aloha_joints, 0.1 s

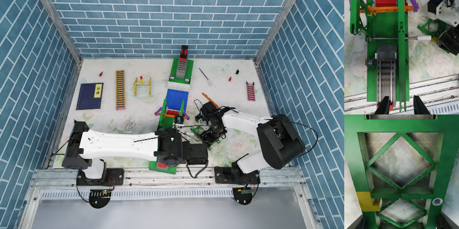R joints 29 83 37 -43 0 -8, 181 -204 17, 1 1 -100, 60 -80 0, 77. L joints -90 98 92 -79 -29 -78, 77 -18 209, 49 -9 -86, -19 -98 -1, 31. Camera -171 13 890, 49 -3 -87, -1 -100 2
[-1.579, 1.703, 1.602, -1.381, -0.512, -1.366, 0.33, 0.505, 1.444, 0.651, -0.752, 0.007, -0.135, 0.84]

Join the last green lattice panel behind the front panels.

[-1.579, 1.703, 1.602, -1.381, -0.512, -1.366, 0.33, 0.505, 1.444, 0.651, -0.752, 0.006, -0.135, 0.40]
